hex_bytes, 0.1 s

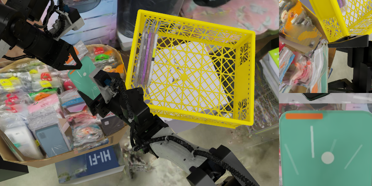R -75 783 275, -74 26 62, 65 3 76, 76. L -115 704 302, 59 81 -6, 67 -53 -52, 34. Camera 928, 8 95 30, 100 -8 0

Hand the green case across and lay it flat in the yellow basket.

83C8407EE7887B98494E47F68027DB7F8826801A36
